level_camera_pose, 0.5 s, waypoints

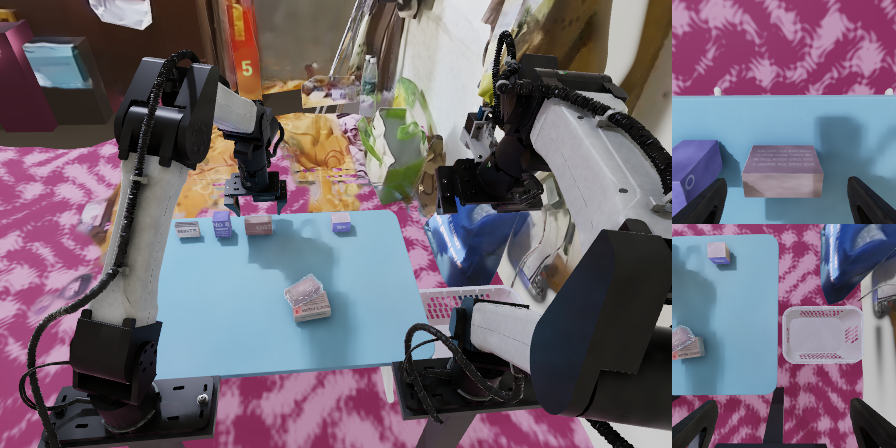R 220 381 473, -5 90 44, 99 0 10, 92. L -152 592 698, -1 99 13, 99 0 11, 85. Camera 649, 3 67 74, 100 -4 0
R555595368495590544599500510092 L462648425499599513599500511085

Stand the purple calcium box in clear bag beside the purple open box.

R555595368496589545599500510092 L473635407515598490593490535085
